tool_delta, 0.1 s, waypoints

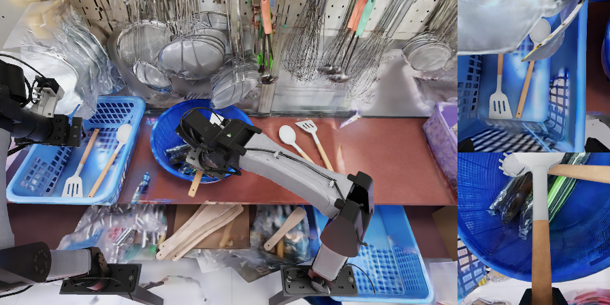R -58 614 377, -26 88 39, 87 39 -30, 16. L -395 519 397, -2 87 48, 100 3 0, 92. Camera 825, 1 83 56, 100 -2 0

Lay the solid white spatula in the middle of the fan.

R500515489502501499484 L500500500
